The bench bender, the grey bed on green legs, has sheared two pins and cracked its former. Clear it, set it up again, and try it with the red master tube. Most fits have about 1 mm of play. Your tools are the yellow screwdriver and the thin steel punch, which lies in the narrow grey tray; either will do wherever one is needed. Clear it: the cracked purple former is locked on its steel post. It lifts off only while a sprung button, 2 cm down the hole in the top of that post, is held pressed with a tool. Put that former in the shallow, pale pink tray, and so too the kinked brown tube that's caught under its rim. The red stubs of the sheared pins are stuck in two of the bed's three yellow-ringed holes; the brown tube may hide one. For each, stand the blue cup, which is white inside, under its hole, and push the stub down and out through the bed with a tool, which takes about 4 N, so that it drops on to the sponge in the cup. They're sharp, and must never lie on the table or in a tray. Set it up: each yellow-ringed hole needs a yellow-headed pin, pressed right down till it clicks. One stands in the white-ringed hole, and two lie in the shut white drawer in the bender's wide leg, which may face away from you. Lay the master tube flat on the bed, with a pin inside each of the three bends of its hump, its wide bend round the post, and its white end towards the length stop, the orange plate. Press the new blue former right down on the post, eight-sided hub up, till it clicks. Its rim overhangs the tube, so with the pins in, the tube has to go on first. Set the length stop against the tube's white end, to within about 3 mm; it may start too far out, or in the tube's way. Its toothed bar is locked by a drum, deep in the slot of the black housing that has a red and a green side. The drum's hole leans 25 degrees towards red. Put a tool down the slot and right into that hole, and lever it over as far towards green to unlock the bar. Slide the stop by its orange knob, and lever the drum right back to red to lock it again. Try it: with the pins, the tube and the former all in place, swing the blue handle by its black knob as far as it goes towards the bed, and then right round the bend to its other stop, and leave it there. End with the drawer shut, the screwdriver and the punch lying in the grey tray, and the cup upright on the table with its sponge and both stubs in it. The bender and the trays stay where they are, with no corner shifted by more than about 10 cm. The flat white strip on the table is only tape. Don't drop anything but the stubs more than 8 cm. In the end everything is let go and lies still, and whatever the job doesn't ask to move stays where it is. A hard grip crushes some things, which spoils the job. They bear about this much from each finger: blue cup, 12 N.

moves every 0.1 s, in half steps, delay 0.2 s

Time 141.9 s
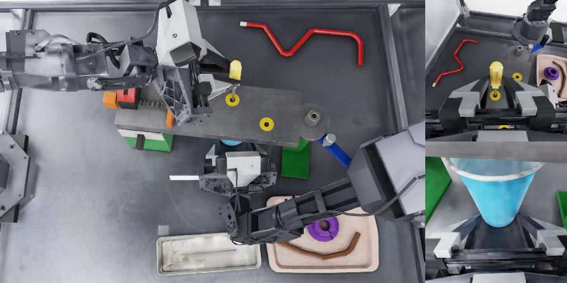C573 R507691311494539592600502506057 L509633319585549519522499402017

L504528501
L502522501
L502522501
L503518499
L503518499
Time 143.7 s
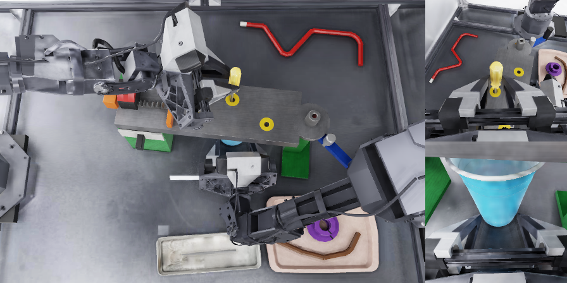C573 R507691310495539592600502505057 L509637319583552518522499402017

R501452427 L461398492506502494490
R499468462 L417406483511506493490
R497482491 L390416477517510493490
R496484499 L380434476516512496490
R496486499 L376452474521516498490
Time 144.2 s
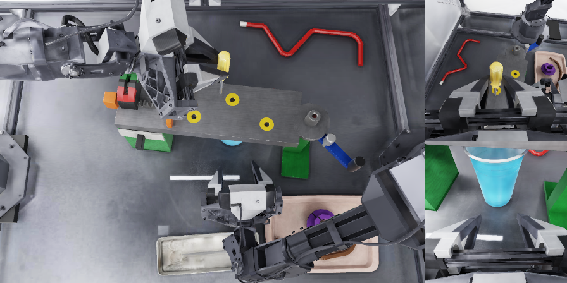C573 R508686296494538592600501506057 L502622318584551518519504402017

R497488501 L375466478528518498490
R497490501 L388490478534522498490
R497494501 L401510482536526499490
L407516484535526500490
L409512484531522501490
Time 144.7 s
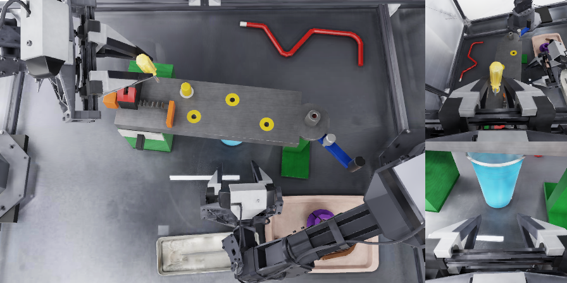C573 R508684296494539592600502506057 L476614312587547515503526404017

L441506488515512500490
L475504492
L497506495
L501508496
L501508496
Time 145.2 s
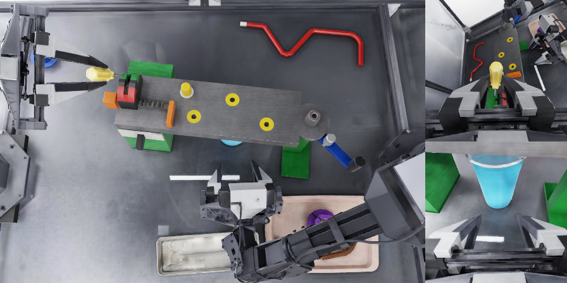C573 R508684296494539592600502506057 L463615310589544513492543410017

L501504498
hold
hold
hold
hold
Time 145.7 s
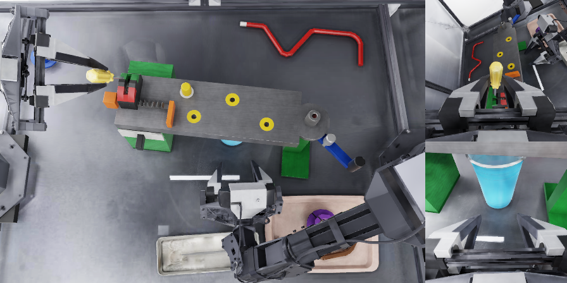C573 R508684296494539592600502506057 L463616310589544512492542410017

L498506499501500498490
L499514497501500496490
L497512497
L495510496502500494490
L494508494502502494490
L495510494502502494490
L497504497
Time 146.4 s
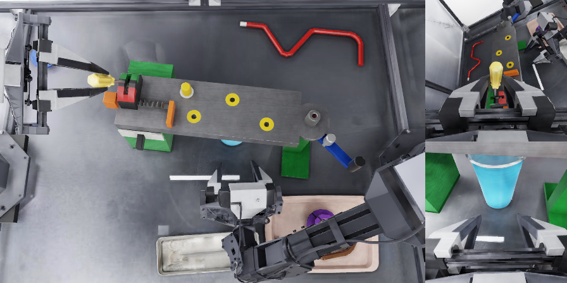C573 R508684296494539592600502506057 L462619309589543512492542410017

hold
L498494499
L499494497
L498496499
hold
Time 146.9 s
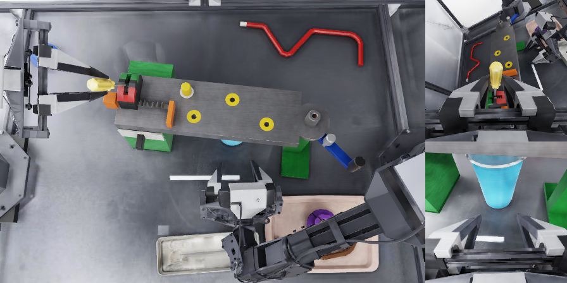C573 R508684296494539592600502506057 L462620309590542512492542410017

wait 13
L502506501499500502490
L506510502
L506514502499500504490
L508520502498500508490
L509520505498498508490
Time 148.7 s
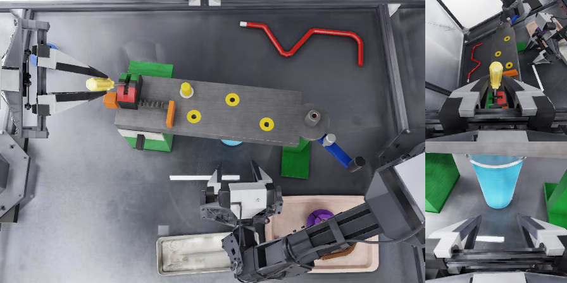C573 R508684296494539592600502506057 L462620309590541512492543410017

L508518502498500506490
L506518502
L504522499
L504518501
L503520503
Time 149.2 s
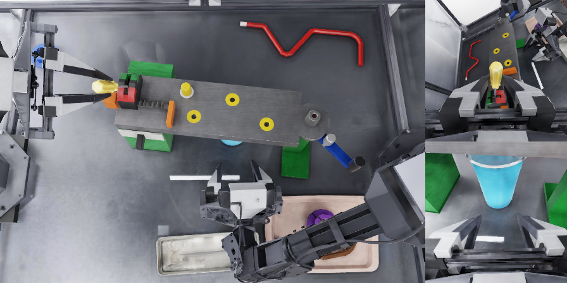C573 R508684296494539592600502506057 L463623309589543512491542410017

L503522503
L505518506
L503518509
L503520509
L501518511
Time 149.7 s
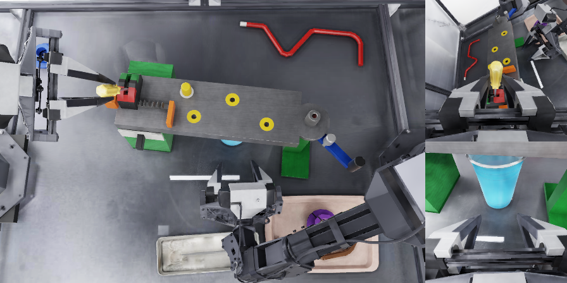C573 R508684296494539592600502506057 L463626309589543511490543410017

L501518511
L503520511
L503518511
L501520511
L501520511
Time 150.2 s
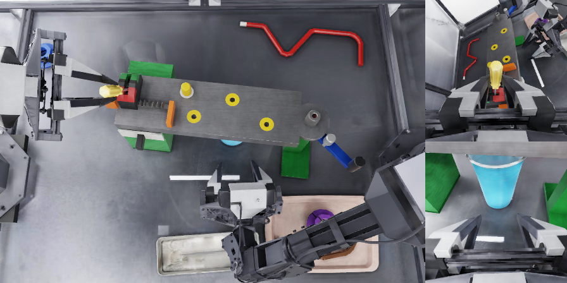C573 R508684296494539592600502506057 L463629310589543511490543410017

L501520511
L501514509
L500510506
L501508504
L500508506
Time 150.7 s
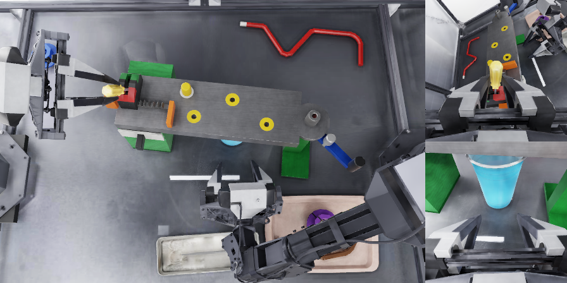C573 R508684296494539592600502506057 L463631311590543511490542410017

L501508504
L501508504
L501508504
L499506504
R499464475500490500473 L500498513482500503490
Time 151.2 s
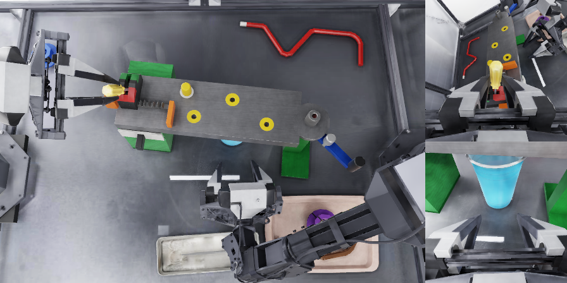C573 R508684296494539592600502506057 L463631311590543511491542410017

R498428451500478500473 L501488523467500505490
R507400437501468503485 L503486532456500505490
R523398434502464501500 L503486532456502505490
R534396450503460499500 L505488533457504504490
R540396466503460499500 L505492533457502504490
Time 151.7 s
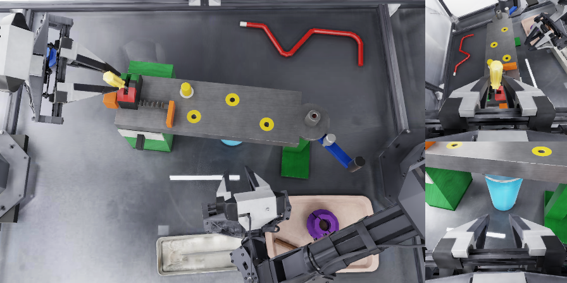C573 R508671289482539590598503518031 L463630316589546503490524403017

R534398500504454499500 L502496534457502504490
R526402523504448499500 L503498532456502505490
R497428558504450499500 L503500532456504505490
R468456582503454499500 L505502531456504505490
R442486599503464499500 L503504530459504504490
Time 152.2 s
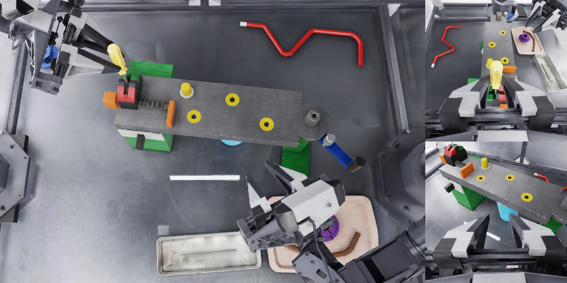C573 R514646285452538579586504550031 L464629324587547486490490401017

R430506600503470497500 L503506530459504504490
R422522589506474495500 L504508528457504504490
R416528581503476497500 L502510526457504504490
R413536578502480494500 L503510524459504504490
R407536578502482494500 L504512522459506504490
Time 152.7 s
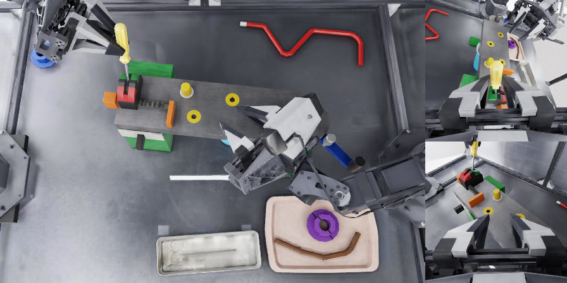C573 R501641305433536565571505570031 L465632332586542470491456410017

R435530549502488494500 L501506511479506502490
R466522521501492496500 L500496500496504499490
R482516497 L501496498
R490518493
R491518495 L499496496
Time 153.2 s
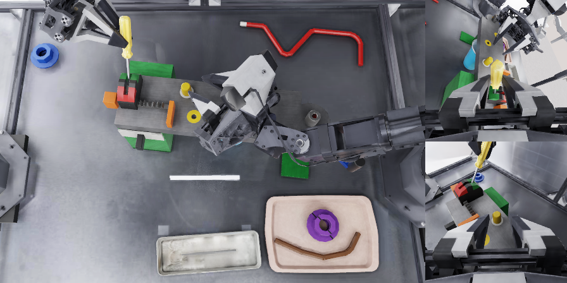C573 R489644317428535560565503576031 L465634335584537461490439421017

R493518496 L499498497
R493514496
R495508496
hold
hold
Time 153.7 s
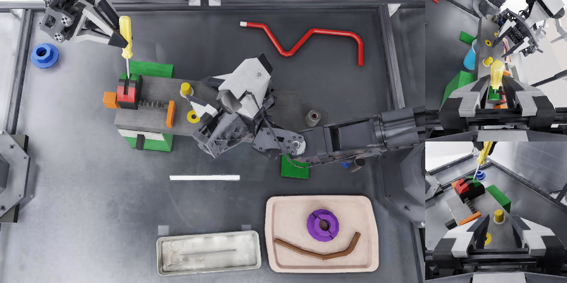C573 R488646317428536559564502577031 L465634335584537461490439421017

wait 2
R492518506 L499498497502502501520
R483536514 L501498498502500501520
R478540523 L499496497502500501516
R476532530 L499492496
R485514529 L467474511
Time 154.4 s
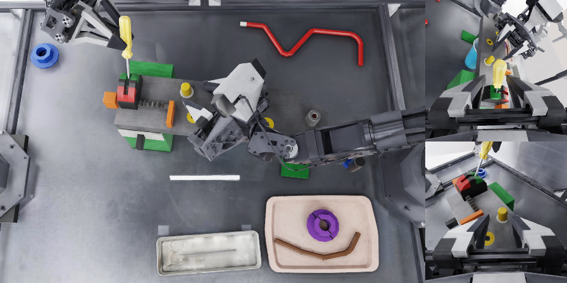C573 R486650317427537558563503577031 L465635335584538461491440421034

R494504519 L434456526503502499500
R499500510 L431470514519502506500
R501500509 L449490489535506515500
R502498507 L472512456545512522500
R502496507 L482528444549512525500
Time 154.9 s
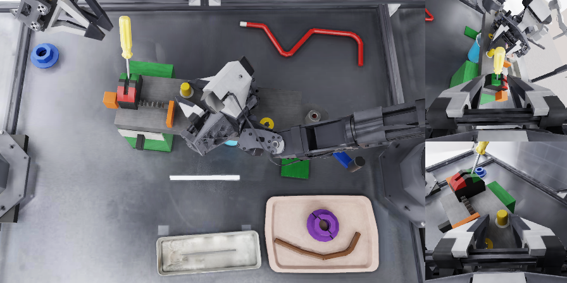C573 R483653320427537558563502577031 L456632338582542462493442419036

R503498505 L487536440550512528500
R504498508 L489538442550512528500
R503500505 L487538446548510527500
L486538450546510527500
L488536452542510526500
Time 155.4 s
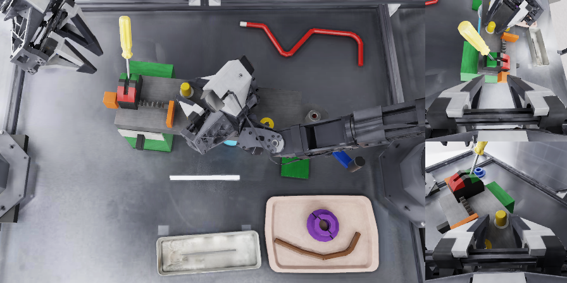C573 R483653320428537559564502577031 L452639326568570476493473404036

L490534457541508523500
L493522475529506515500
L497510491515504505500
L497504501
hold
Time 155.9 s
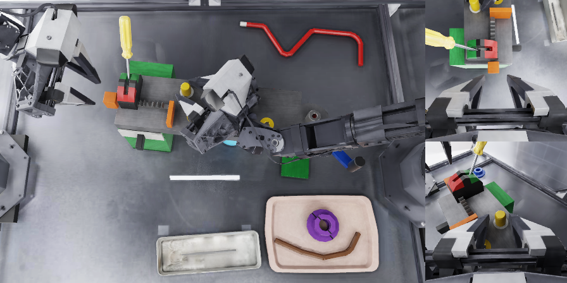C573 R483653320428537559564502577031 L451645317554584492488498401036

hold
hold
hold
hold
hold
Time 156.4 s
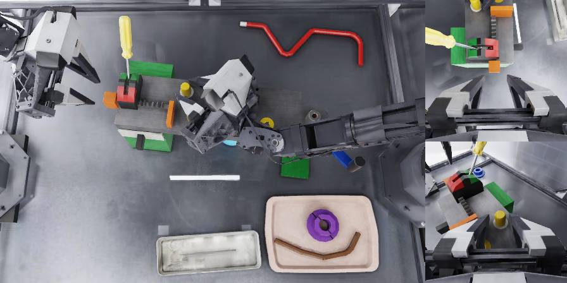C573 R483653321428537559564502577031 L451645317554584494489500401036

R501498498500498500469 L512518502
R500498500500498500469 L524538503
R500498500500498500484 L533552502499498502500
R501500498501498498484 L536558499
R499500497501498498484 L524540497
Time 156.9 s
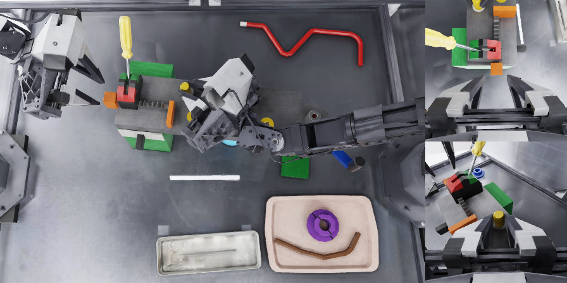C573 R483653321428536559564503577017 L453649318554584495490501401036

L511520499
R502492501 L504510499
R502484501 L503506499
R501470503 L503506499
R499460502 L503506499
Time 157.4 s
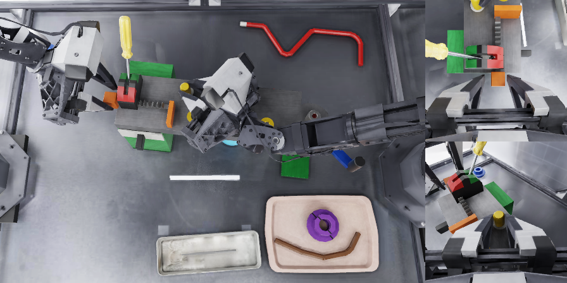C573 R483653321428537558563502577017 L456654318554584496490501401036

R497440501
R499428502500502506490
R537438476500508506490
R576448450499516504490
R603460429499522502490
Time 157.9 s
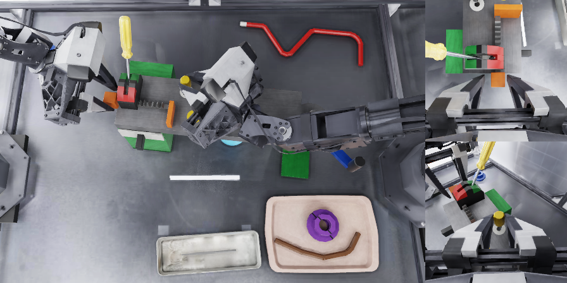C573 R485644321428537559564501577017 L456655318553584495490500400036

R613476424498526499490
R613502445499542497490
R609522465499556496490
R598534480501560496490
R589538483502556494490
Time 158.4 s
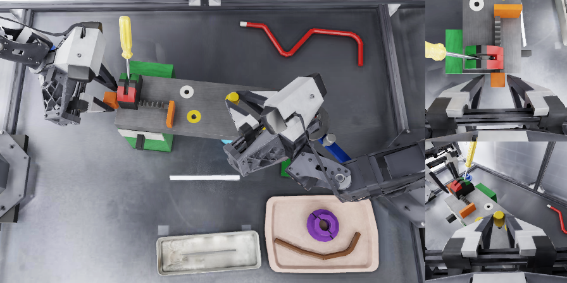C573 R506636309442536573579505561017 L456655318553584495490500400036

R552528489504534495490
R521518492502516494490
R502510494
R497508497
R495508496
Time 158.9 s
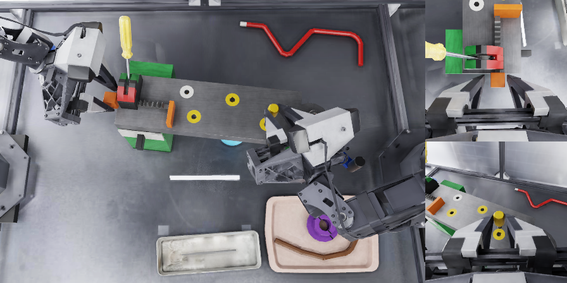C573 R520641308466537586593503536017 L456655318553584495490500400036

R495506496
R495506494
R497504497
hold
hold
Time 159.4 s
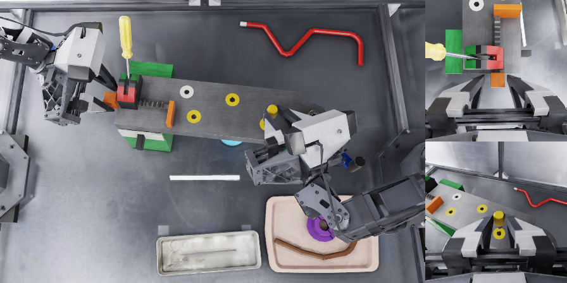C573 R520641307467537587594502535017 L456655318553584495490500401036

hold
hold
L500500500500500500465
L498500499500500500465
L499500502500500500479
L499500504501500498480
